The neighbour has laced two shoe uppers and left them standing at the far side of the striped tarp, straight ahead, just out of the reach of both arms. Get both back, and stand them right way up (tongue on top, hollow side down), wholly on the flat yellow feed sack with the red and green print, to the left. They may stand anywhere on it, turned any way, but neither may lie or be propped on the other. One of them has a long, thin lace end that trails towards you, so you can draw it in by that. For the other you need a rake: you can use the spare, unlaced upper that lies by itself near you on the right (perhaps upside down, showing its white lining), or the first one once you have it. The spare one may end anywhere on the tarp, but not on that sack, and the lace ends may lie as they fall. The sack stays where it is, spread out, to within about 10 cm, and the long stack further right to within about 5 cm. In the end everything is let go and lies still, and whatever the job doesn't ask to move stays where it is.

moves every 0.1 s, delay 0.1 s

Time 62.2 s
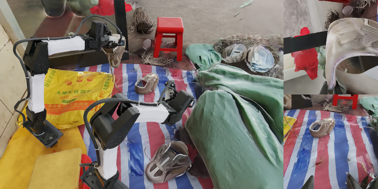C546 R530672400495548588600504504041 L445643504517541590479590463006

R498502510497501501500 L429514532487495506495
R496504524494503501500 L428519526485495506495
R493505537491505501500 L428522522484494505495
R488508549488507501500 L428526517483494505495
R488511553486510501500 L428533513481494504495
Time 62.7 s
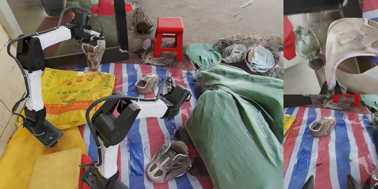C546 R527673408495553585600504503041 L412646513502559581479579442006

R487515554485514500500 L428542508478494503495
R486517552485516499500 L429549505476494503495
R484519548486518498500 L431560500473494501495
R484520546486519496500 L433569495470494500495
R481522543487520495500 L436575488468494498495
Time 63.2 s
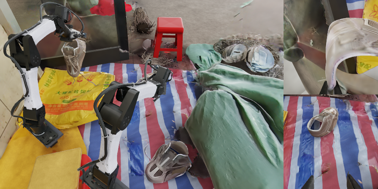C546 R517679429503568573600503493041 L380652511490578562488561421006

R479524542488520493500 L438575484467494497495
R477526537489521491500 L444577478466494495495
R477528534490521490500 L447580474464493493495
R476531529491522488500 L455587469463494492495
R475533526492522486500 L462592468462494491495
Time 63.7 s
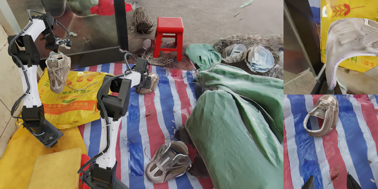C546 R502691446520578559597493477041 L354671500488597523503523403006

R475535520493522484500 L474594469464497491495
R475535516495521483500 L483593472467498491495
R481530510497519483500 L492583477473500492495
R486525507499517484500 L497574480478501493495
R494515503500514487500 L499558483483501494495
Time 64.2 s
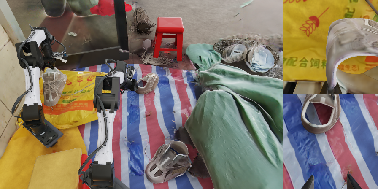C546 R488708454542579544589473463041 L344697491495599485511486402006

R499507502501511489500 L500547484486501495495
R502500501502508492500 L499537485489501496495
R503497502502506494500 L499532486490501496495
R501497502502504496500 L499531485490501496495
R499499502501503497500 L499531486490501496495
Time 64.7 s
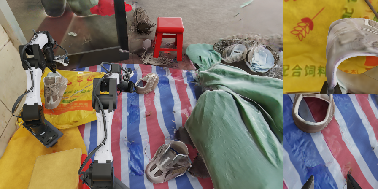C546 R487711454553575540583466455041 L344703490496598481511481402006

R499500501501502497500 L499531486490501496495
R498500501501502497500 L499531486490501496495
R498501501 L499528486490501496495
R498501501 L500520490493501497495
L501509496497501499495
